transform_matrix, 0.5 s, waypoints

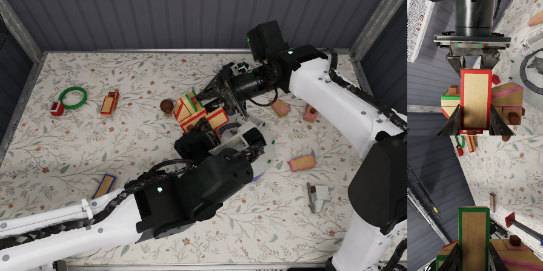R 367 -6 212, -7 88 -47, -31 -47 -83, 31. L 281 -13 244, 95 -10 -31, -32 -46 -83, 31. Camera 3 4 709, 49 -2 -87, -1 -100 2
right matrix: 0.947 -0.314 -0.067 0.367 -0.092 -0.468 0.879 -0.006 -0.307 -0.826 -0.472 0.212; gripper: 0.031
left matrix: 0.062 -0.321 0.945 0.281 -0.882 -0.461 -0.099 -0.013 0.468 -0.827 -0.312 0.244; gripper: 0.031

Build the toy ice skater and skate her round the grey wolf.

right matrix: 0.948 -0.311 -0.066 0.367 -0.093 -0.470 0.878 -0.005 -0.304 -0.826 -0.474 0.212; gripper: 0.000
left matrix: 0.057 -0.314 0.948 0.285 -0.879 -0.465 -0.101 -0.013 0.473 -0.828 -0.302 0.246; gripper: 0.000
